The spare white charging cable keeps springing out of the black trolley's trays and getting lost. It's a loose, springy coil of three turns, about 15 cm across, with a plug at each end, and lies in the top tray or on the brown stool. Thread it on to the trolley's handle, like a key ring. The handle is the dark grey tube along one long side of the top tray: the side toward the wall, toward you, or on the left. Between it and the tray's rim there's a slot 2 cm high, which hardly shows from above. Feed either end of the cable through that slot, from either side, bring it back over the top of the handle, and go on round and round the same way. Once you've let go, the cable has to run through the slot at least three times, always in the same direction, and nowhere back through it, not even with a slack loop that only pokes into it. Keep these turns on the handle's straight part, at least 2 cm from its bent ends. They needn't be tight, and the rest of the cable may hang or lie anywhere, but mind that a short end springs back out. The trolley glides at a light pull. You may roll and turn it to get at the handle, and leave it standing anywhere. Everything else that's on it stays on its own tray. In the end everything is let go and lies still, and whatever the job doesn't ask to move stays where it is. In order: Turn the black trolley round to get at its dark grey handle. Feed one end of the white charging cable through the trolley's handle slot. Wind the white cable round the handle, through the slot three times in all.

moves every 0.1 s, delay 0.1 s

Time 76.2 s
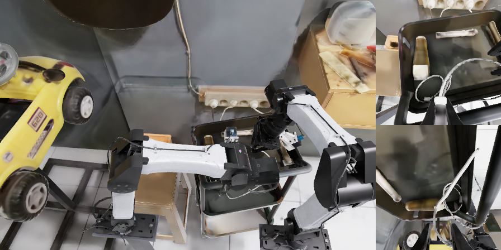C552 R544686370462592502490498401029 L522684357500574567600502498012

R495508505504503503500
R494507504503502503500
R495505502503501502500
R495505501502501502500
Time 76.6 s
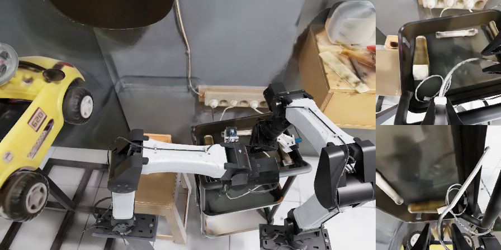C552 R543689371461592504488499401029 L522684357500574567600502498012

R495507501
R496507500
R497505500
R498503500
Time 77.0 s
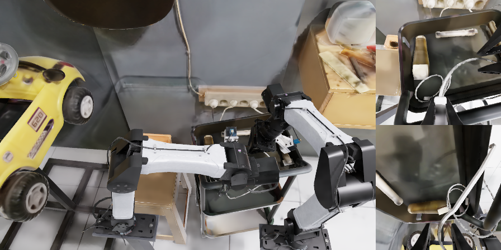C552 R542690371461592504487499401029 L522684357500574567600501498012

R498503499
R498503498
R499501499
R499499500
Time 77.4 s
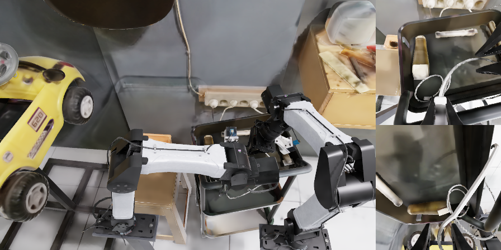C552 R542691371460592504487499401029 L522684357500574567600501498012

R499498500
hold
hold
hold
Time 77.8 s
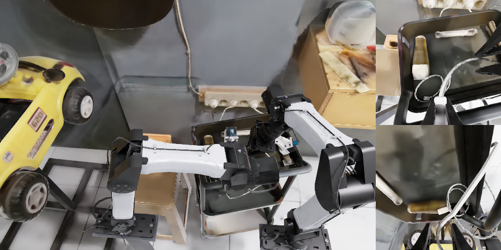C552 R541690371459591505487500401029 L522684357500574567600501498012

hold
R501501500500500500471
R501500500500500500471
R500500500500500500488
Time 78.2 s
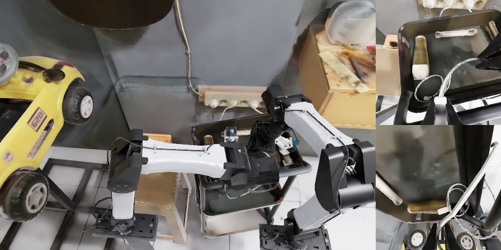C552 R541691371459591505487500401002 L523684357500574567600501498012

hold
hold
hold
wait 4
L500500500500500500524
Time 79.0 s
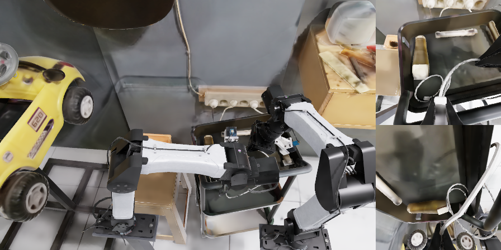C552 R541691371459591505487500401002 L522684357500574567600501498012

L500500500500500500524
L500500500500500500519
hold
hold
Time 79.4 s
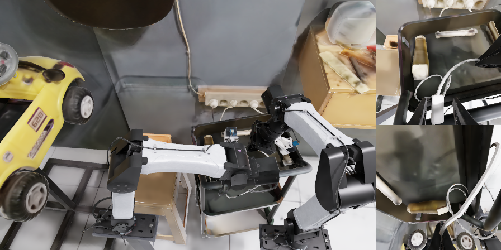C552 R541691371459591505487500401002 L522684357500574567600501498035

hold
L500491492
L499482484
L499474476
L499469474
L496479483
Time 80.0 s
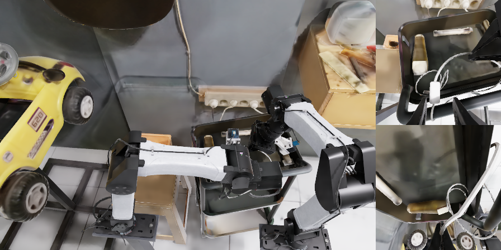C552 R541691371459591505487500401002 L524678351504575567600499495035

L493490493501497503500
L493499500501497504500
L496500501501497503500
L499500501501498502500
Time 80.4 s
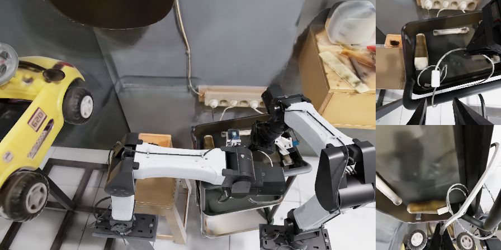C552 R541691371459591505487500401002 L522675348503575566600500496035

hold
L501502501
L501503501
L501502501
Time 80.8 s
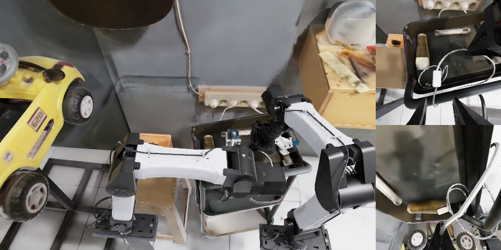C552 R541691371459591505487500401002 L522676348501575567600501497035

hold
L500498501
hold
hold
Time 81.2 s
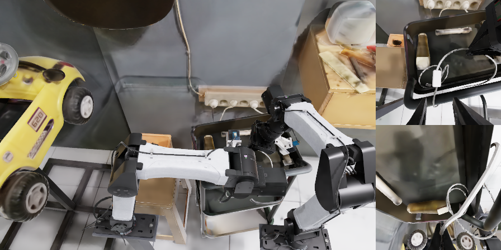C552 R541691371459591505487500401002 L523676348500575567600502498035

hold
L486495504502505499500
L472492506503510499500
L461487508504515498500
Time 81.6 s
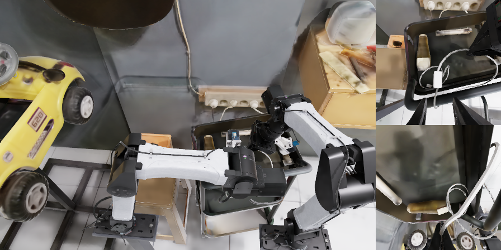C552 R541691371459591505487500401002 L518677349500574568600504495035

R500498496503494499498 L462479512504518495500
R500496493506488498498 L466480515505521495500
R500495491507485497498 L474486514505519497500
R499495487508480496498 L482491517504523499500
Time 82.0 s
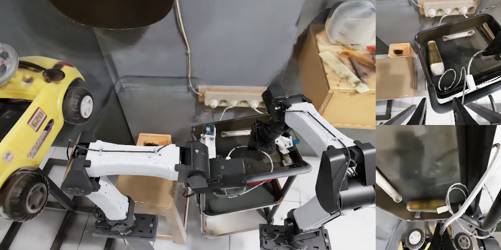C552 R541689371459591508494505400002 L503671353514571569598501479035

R500496483508477495498 L489492521503526500500
R500496480508474494498 L496496526501529501500
R501496479508473493498 L505495525499533500500
R502498478508472493498 L518497524498537499500
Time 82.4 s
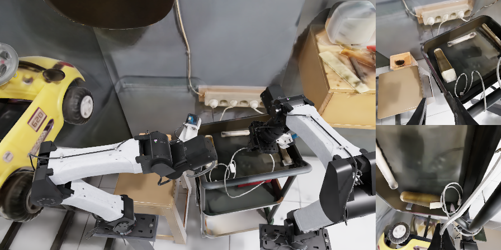C552 R540686367461592509516516403002 L494669362524570567593503463035

R503498478507472492498 L525499524498539498500
R503498478507471492498 L531499523499541496500
R502499478507471492498 L535497523500542494500
R503499479507471493498 L537496523502543493500
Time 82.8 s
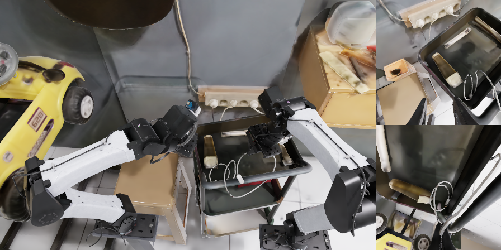C552 R540683362464593507542523412002 L494671373537575555581503442035

R503498479507471493498 L538494523503543491500
R503499479507471492498 L540488522505543489500
R502500478507470492498 L542481522507542486500
R503501478507470492498 L544479521508541486500
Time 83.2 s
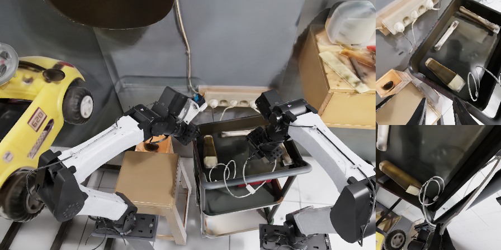C552 R539681357467594506565527430002 L499676383551578537560498420035

R504502478506471492498 L543481519508540486500
R504504477505471491498 L543484516508540487500
R504506477505471491498 L542486514507539488500
R504507477504471491498 L542489510506538488500
